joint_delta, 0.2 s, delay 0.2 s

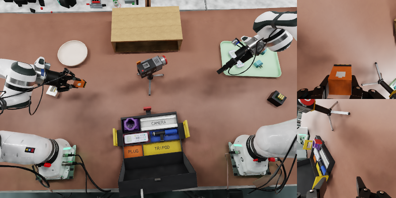R joints -8 12 3 -131 44 103 -70, 403 -384 164, -36 71 -60, 45 -43 -78, 56. L joints -9 -14 9 -163 -64 137 6, 359 411 144, 13 -64 -76, 70 -48 53, 39. Camera -57 17 1048, 33 0 -94, -2 -100 0

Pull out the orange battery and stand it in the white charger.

R481414472427432541458499 L547500497521647519337461
